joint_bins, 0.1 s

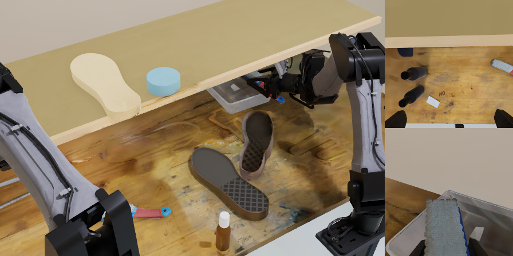R joints -23 127 64 47 -54 -10, 525 -381 99, 84 52 -15, 52 -85 -6, 43. L joints 13 77 98 -85 6 12, 272 360 310, 44 1 -90, 1 -100 -1, 92. Camera -364 356 854, 66 -39 -64, -51 -86 0

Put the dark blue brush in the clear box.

130 131 136 125 130 129 101 128 128 128 128 128 128 255
